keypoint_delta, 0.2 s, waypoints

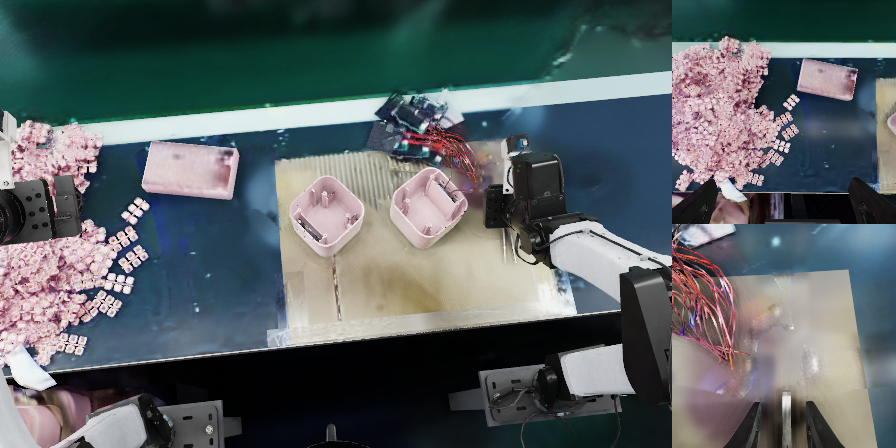R 288 943 364, -3 82 57, 100 0 4, 33. L -358 648 238, -7 89 46, 99 2 11, 95. Camera 958, 0 95 31, 100 0 0

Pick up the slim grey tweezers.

R500500500507502499494502498
